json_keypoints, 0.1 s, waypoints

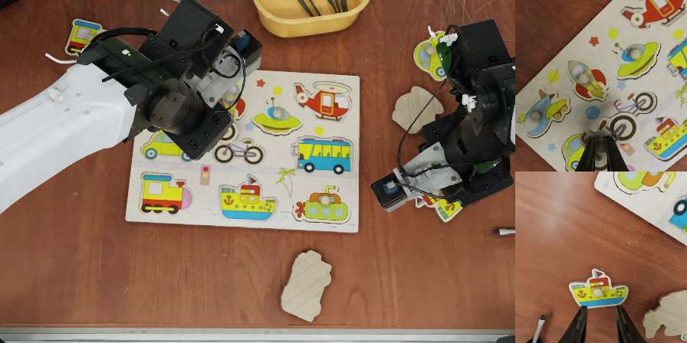R 235 -230 50, -5 7 -100, 90 43 -2, 29. L 307 63 63, 22 -22 -95, -71 -70 0, 11. Camera -2 5 850, 30 -1 -96, 0 -100 1
{"right": {"points": [241.2, -237.4, 169.9, 212.6, -240.1, 50.8, 257.0, -218.9, 49.8]}, "left": {"points": [280.2, 88.8, 177.1, 295.5, 51.7, 62.9, 317.7, 73.5, 63.0]}}

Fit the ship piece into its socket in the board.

{"right": {"points": [239.5, -248.8, 153.7, 209.4, -245.1, 35.0, 255.4, -226.0, 34.4]}, "left": {"points": [274.4, 61.0, 151.3, 287.7, 23.1, 37.8, 304.4, 34.2, 37.8]}}
